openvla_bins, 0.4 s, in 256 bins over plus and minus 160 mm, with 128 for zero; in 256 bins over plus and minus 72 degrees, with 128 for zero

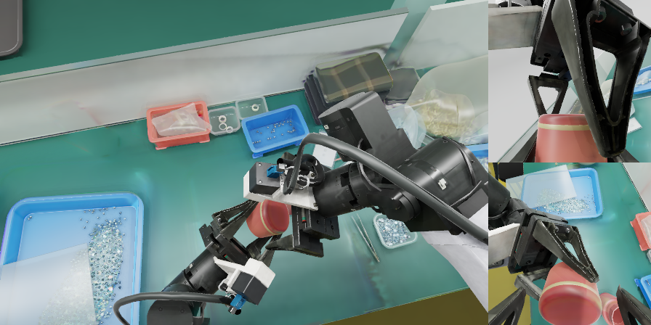R 42 74 520, -69 32 64, 0 -90 45, 92. L 33 82 537, 73 -69 3, 63 69 36, 57. Camera 810, 0 -39 -92

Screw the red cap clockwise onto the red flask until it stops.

125 129 131 128 128 128 255 128 128 127 129 128 128 150
